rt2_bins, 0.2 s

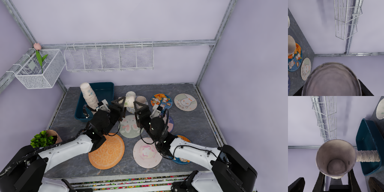R 337 -34 259, 86 51 0, 0 0 -100, 92. L 385 29 259, 87 -49 0, 0 -1 100, 59. Camera -63 -49 818, 65 -4 -76, -6 -100 0

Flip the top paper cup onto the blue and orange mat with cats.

0 128 128 128 128 128 128 2 128 128 128 128 128 128 124
